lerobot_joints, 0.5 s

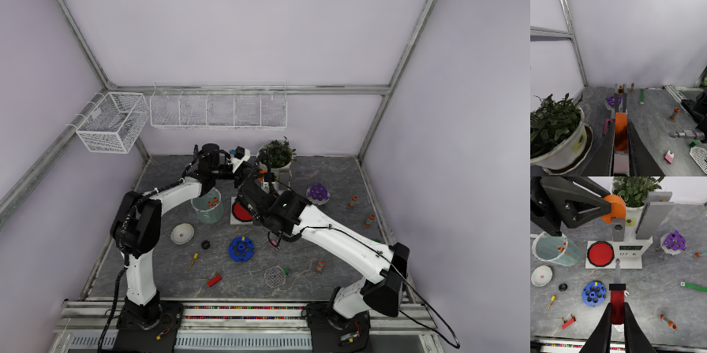R joints 57 84 87 -68 30 46, 253 -77 263, 63 4 -78, 5 -100 -1, 16. L joints -24 115 83 19 61 12, 416 -44 255, 6 -99 -11, -100 -6 -1, 15. Camera -132 -64 886, 64 0 -77, 0 -100 0
{"right_j1.pos": 56.7, "right_j2.pos": 84.2, "right_j3.pos": 86.9, "right_j4.pos": -68.1, "right_j5.pos": 30.1, "right_j6.pos": 46.2, "right_grip.pos": 18, "left_j1.pos": -23.9, "left_j2.pos": 114.8, "left_j3.pos": 83.4, "left_j4.pos": 18.8, "left_j5.pos": 61.4, "left_j6.pos": 11.6, "left_grip.pos": 16}

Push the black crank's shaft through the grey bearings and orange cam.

{"right_j1.pos": 56.7, "right_j2.pos": 84.2, "right_j3.pos": 86.9, "right_j4.pos": -68.1, "right_j5.pos": 30.1, "right_j6.pos": 46.2, "right_grip.pos": 0, "left_j1.pos": -24.8, "left_j2.pos": 116.6, "left_j3.pos": 84.4, "left_j4.pos": 19.5, "left_j5.pos": 61.1, "left_j6.pos": 10.7, "left_grip.pos": 0}
